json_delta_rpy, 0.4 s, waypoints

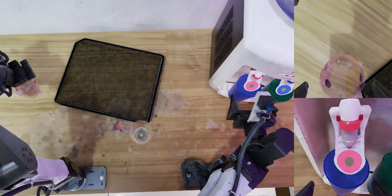R 222 -321 127, 96 -8 -28, -7 -100 6, 83. L 307 405 103, 23 14 -96, 50 -86 0, 92. Camera 32 -7 808, 28 -1 -96, -3 -100 0

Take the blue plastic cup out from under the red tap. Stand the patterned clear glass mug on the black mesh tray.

{"right": {"position": {"x": 25.1, "y": -7.7, "z": -24.3}, "rotation": {"roll": 4.1, "pitch": 2.8, "yaw": -3.8}, "grip": 0.90}, "left": {"position": {"x": -3.0, "y": -2.5, "z": -36.2}, "rotation": {"roll": -1.2, "pitch": 1.6, "yaw": -1.0}}}
